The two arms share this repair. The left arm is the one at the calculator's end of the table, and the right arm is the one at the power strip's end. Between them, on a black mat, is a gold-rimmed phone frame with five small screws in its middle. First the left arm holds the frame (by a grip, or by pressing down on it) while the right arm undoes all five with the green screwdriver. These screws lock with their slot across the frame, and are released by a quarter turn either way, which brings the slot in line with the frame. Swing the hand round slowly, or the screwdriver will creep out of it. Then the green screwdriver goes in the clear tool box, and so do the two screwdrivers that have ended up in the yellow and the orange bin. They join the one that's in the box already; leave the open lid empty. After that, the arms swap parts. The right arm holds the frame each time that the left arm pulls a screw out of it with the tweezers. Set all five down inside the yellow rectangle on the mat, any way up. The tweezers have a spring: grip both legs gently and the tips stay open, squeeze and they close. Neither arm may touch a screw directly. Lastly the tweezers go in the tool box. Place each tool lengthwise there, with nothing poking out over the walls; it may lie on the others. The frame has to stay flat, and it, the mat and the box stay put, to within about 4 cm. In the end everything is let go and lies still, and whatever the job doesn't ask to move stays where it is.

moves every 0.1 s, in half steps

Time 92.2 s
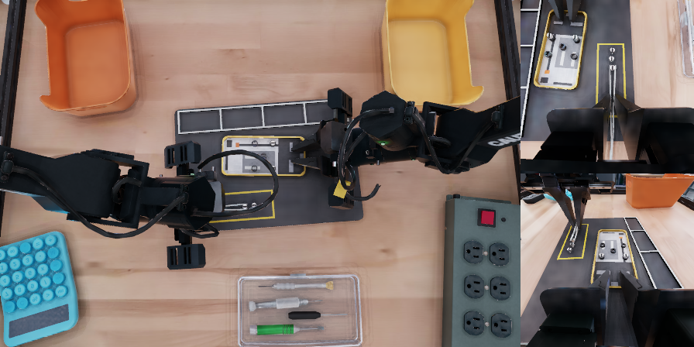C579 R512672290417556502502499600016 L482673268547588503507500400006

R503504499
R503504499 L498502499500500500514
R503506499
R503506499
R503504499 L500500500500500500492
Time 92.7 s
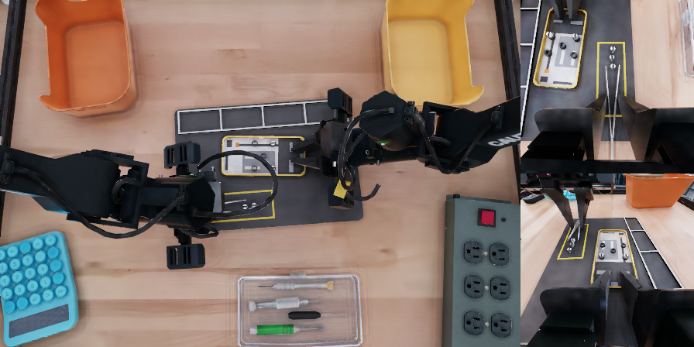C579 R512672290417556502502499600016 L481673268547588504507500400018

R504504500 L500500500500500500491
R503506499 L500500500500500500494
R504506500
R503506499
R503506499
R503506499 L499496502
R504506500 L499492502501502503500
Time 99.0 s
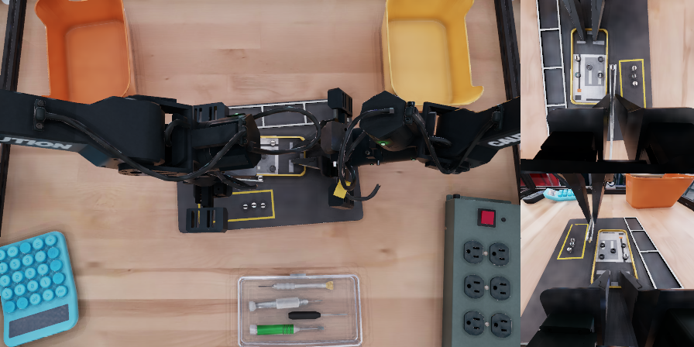C579 R512672290417556502502499600016 L487666279533594501501500400006

R503504499 L452508448500494487494
R503504499 L456512454500494487494
R503504499 L461516461499494488494
R503504499 L478522476500494491494
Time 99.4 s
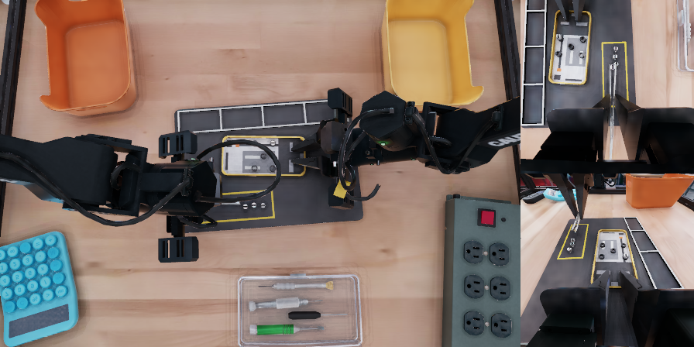C579 R512672290417556502502499600016 L479668270541591502505500400006

R503504499 L488526488500496491494
R503504499 L497524496501498494494
R503504499 L500520500
R503504499 L500512500
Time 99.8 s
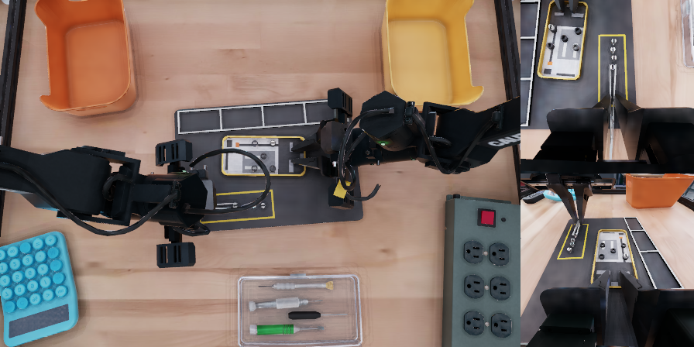C579 R512672290417556502502499600016 L478672269544590503506500400006

R504506500 L499508502
R503504499 L499504502
R503506499
R503504499
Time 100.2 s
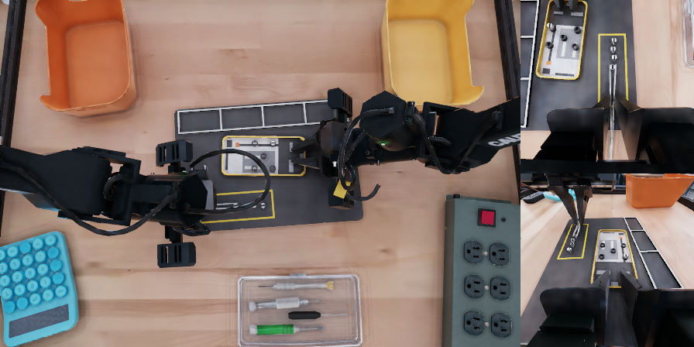C579 R512672290417556502502499600016 L478673269544590503506500400006

R503504499
R503504499 L497504501500498500514
R503504499
R503504499
R503504499 L499500497499500502492
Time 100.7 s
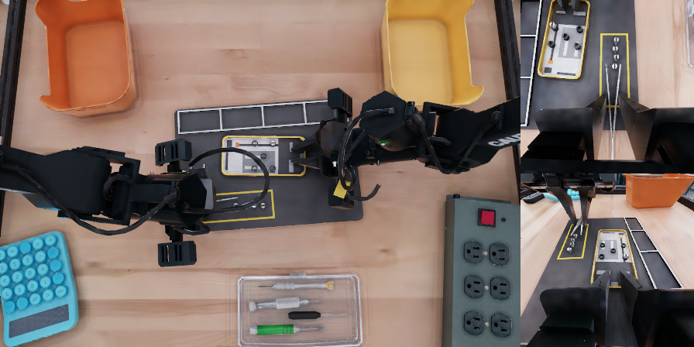C579 R512672290417556502502499600016 L478673269544590504508501400017

R503504499 L499500497500500500491
R503504499 L500500500500502500494
R503504499
R503504499
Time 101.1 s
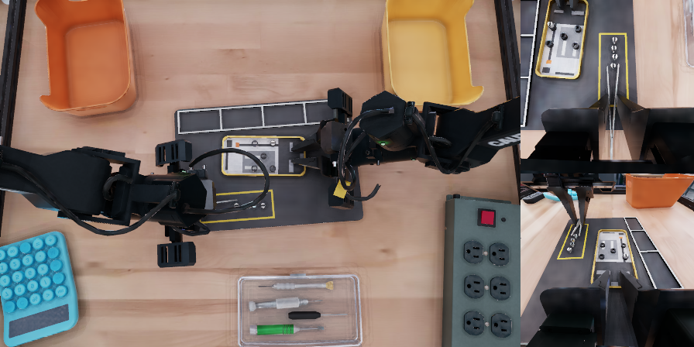C579 R512672290417556502502499600016 L478673269544590503507500400012

R503504499
R503504499 L500496500
R504506497 L498492499501500503500
R503506499 L496484498499502506500
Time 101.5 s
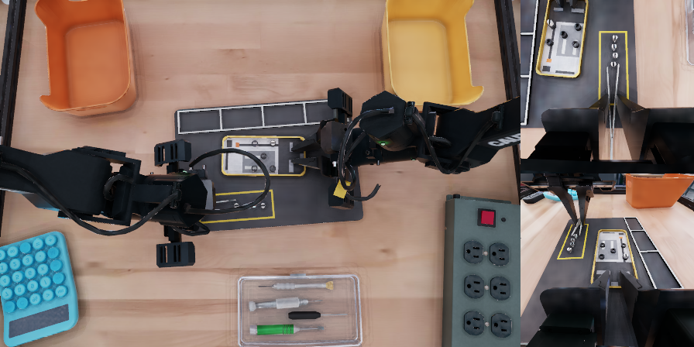C579 R512672290417556502502499600016 L477673269542591503507501400012

R504506500 L496478500499504506500
R503504499 L497480501500502504500
R504506497 L498486499500502504500
R503504499 L501492498
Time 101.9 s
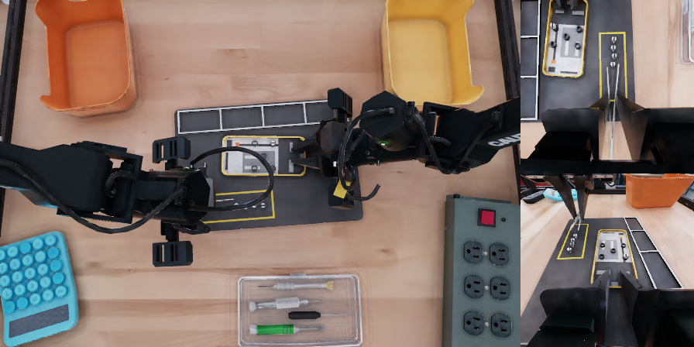C579 R512672290417556502502499600016 L476670269538592503505501400012

R504506500 L503494499
R503504499
R503504499 L503498499
R503504499
R503504499
R503504499
R503504499
R503504499 L505494507501502503500
R503504499 L510492516501504507500
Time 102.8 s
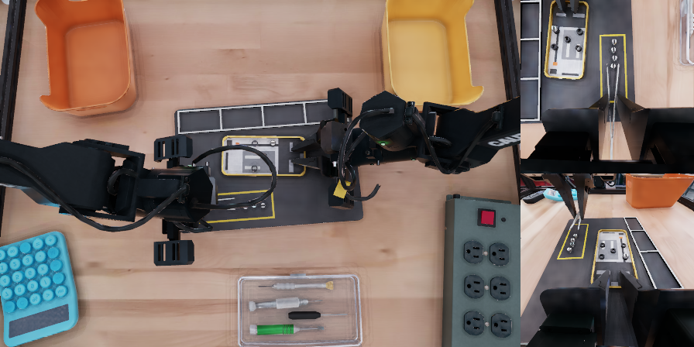C579 R512672290417556502502499600016 L477669270537593502504501400012

R503504499 L520486536500506518500
R503504499 L526484551499508524500
R503504499 L535484560499508520500
R503504499 L535492560500506513500
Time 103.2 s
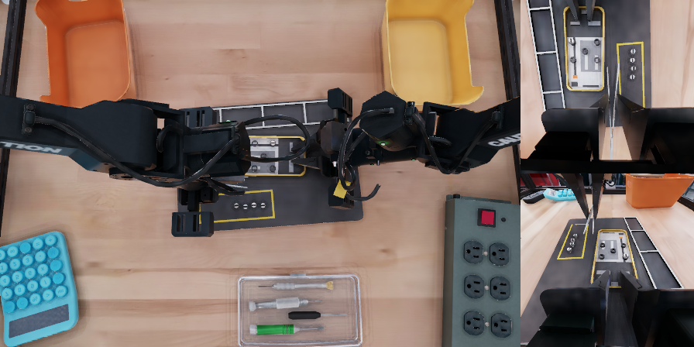C579 R512672290417556502502499600016 L483667280525597500499501400012

R503504499 L539496561
R503504499 L540498564
R503504499 L538500559
R503504499 L534502552
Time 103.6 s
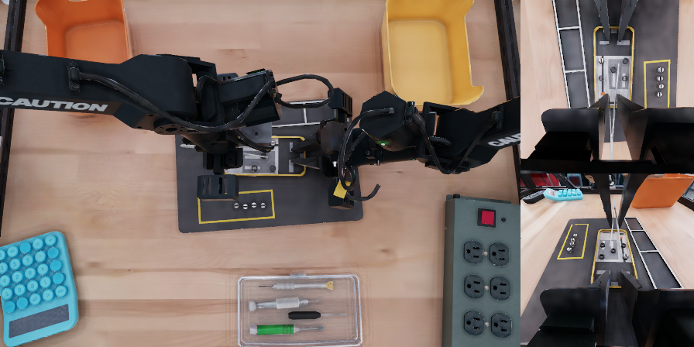C579 R512672290417556502502499600016 L491667292523597500499500400012

R503504499 L523506536
R503504499 L513510520
R503504499 L504512506
R503504499 L502512501
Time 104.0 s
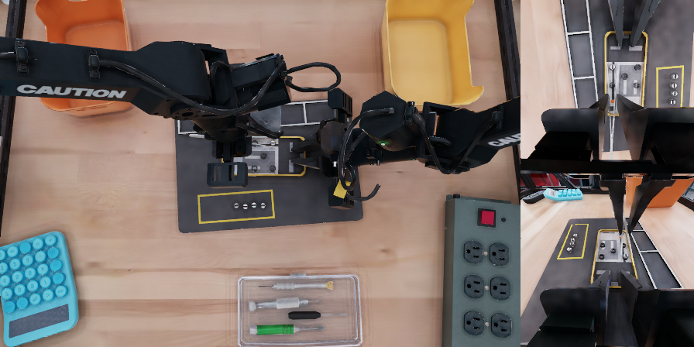C579 R512672290417556502502499600016 L493669296523597500499500400012

R503504499 L502508501
R503504499 L500508500
R503504499
R503504499
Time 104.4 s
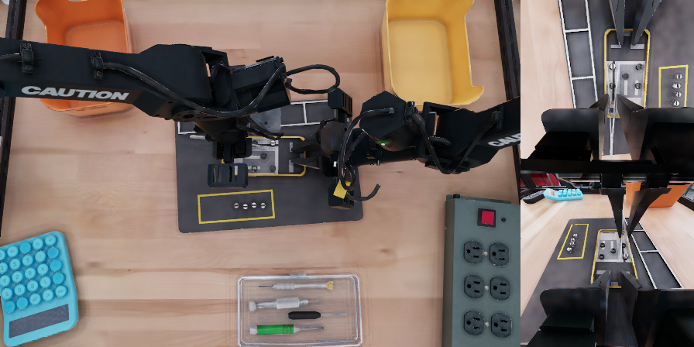C579 R512672290417556502502499600016 L493670296523597500499500400012

R503504499
R503504499
R503504499
R503504499
R503504499
R503504499
R503504499 L500498500500498500488
R503504499 L500498500500498500488
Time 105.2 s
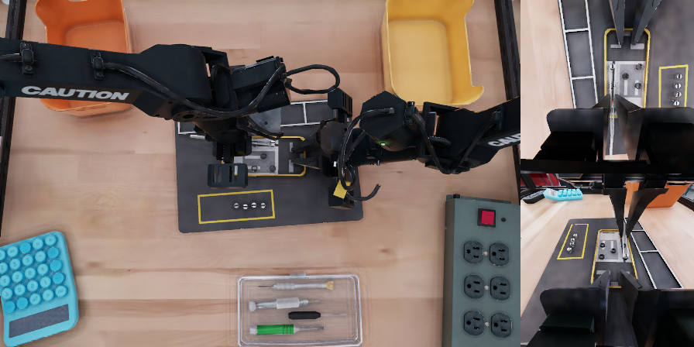C579 R512672290417556502502499600016 L493670296523597500499500400006

R503504499 L502498501501500498494
R503504499 L503498499501500498494
R503504499 L500500500500500500494
R503504499
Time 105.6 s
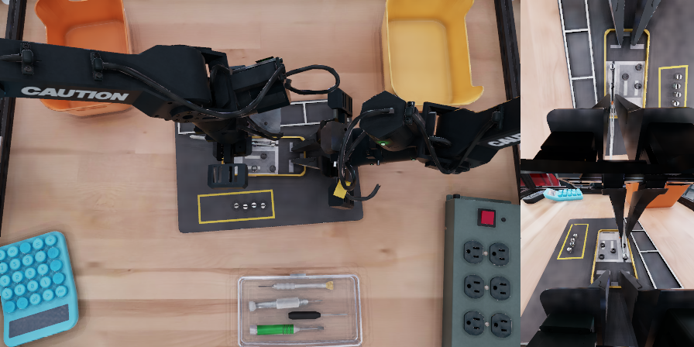C579 R512672290417556502502499600016 L493670296523597500499500400006

R503504499
R503504499
R503504499
R503504499
R503504499
R503504499
R503504499
R503504499 L500498500
R504506500 L500496500
R504506500 L500488500
R504506497 L500480500
R503504499 L494478490501500498494
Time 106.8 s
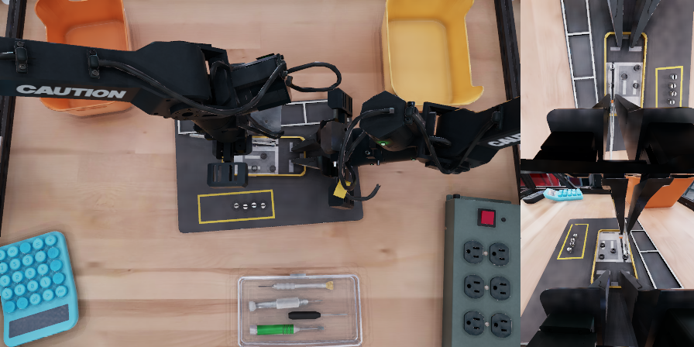C579 R512672290417556502502499600016 L493668295523597500499500400006

R504506500 L485480480500498496494
R504506500 L472490457501496494494
R503506499 L462500446500496491494
R503504499 L457506437500496491494
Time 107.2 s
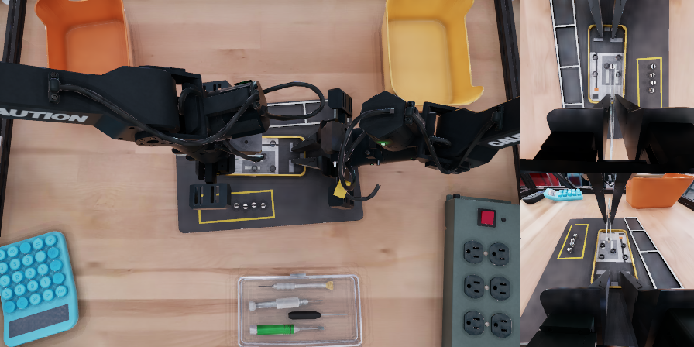C579 R512672290417556502502499600016 L487666286528596500500500400006

R503504499 L459506438500496491494
R503504499 L457506437500494491494
R503504499 L456506434500494491494
R503504499 L461508443500496491494
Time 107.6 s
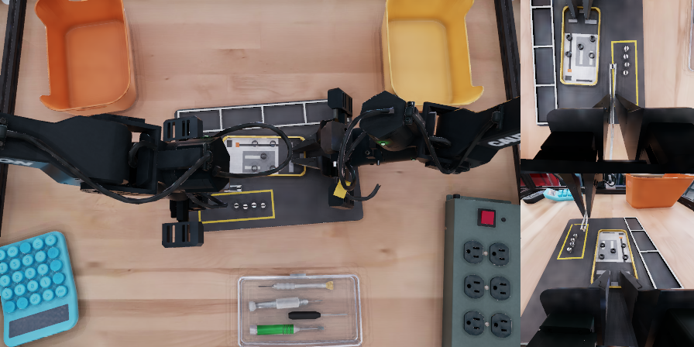C579 R512672290417556502502499600016 L478667274533594502504500400006

R503506499 L465512449500496491494
R503504499 L476520466500496491494
R503504499 L489526481500496491494
R503504499 L497524496500496496494
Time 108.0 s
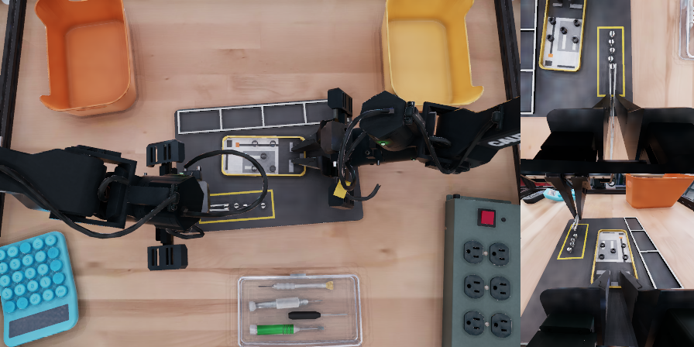C579 R512672290417556502502499600016 L474671268539592503506500400006

R503504499 L498520499
R503504499 L500512500
R503506499 L500508500
R503504499
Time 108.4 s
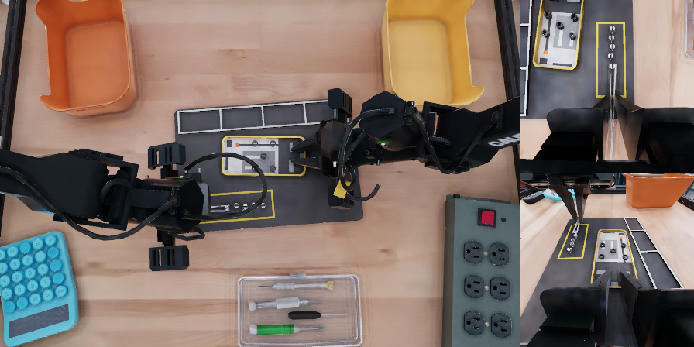C579 R512672290417556502502499600016 L474673268539592503507500400006

R503504499
R504506497
R503504499
R504506500 L497502501501500498514
R503504499
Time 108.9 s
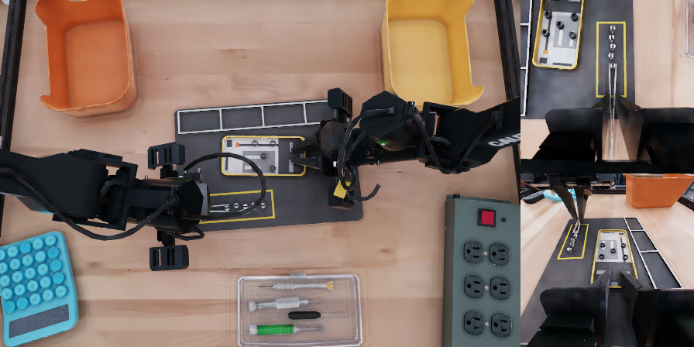C579 R512672290417556502502499600016 L474673268540592503507500400007

R503506499
R503504499 L500500500500500500492
R503504499 L500500500500500500491
R503504499 L500500500500500500494
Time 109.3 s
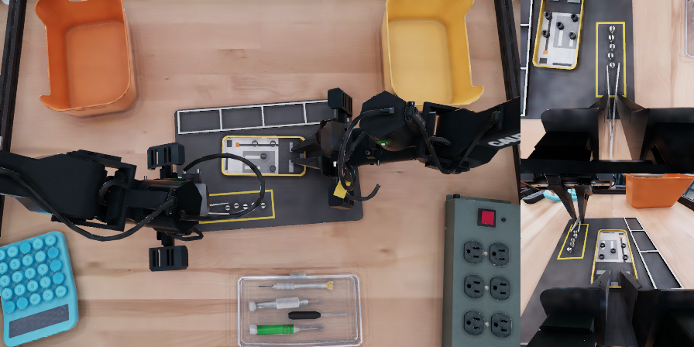C579 R512672290417556502502499600016 L474673268540592503507501400012

R504506500
R503504499
R503506499
R503504499 L500496500499500502500
R503504499 L498492499
R503504499 L496486498499502506500
